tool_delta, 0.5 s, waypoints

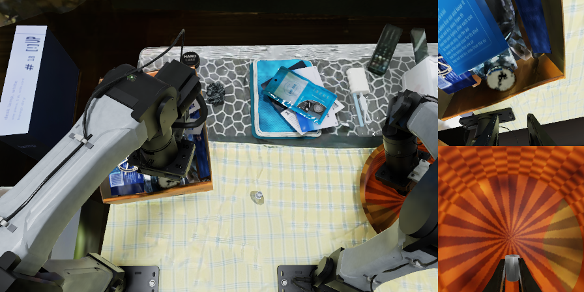R 424 673 146, 43 80 -43, -71 0 -71, 15. L -96 562 154, 3 99 -14, 97 -6 -23, 32. Camera 719, 0 94 35, 100 0 0

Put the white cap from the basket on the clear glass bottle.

R524506459499481488494 L500500500500500500499
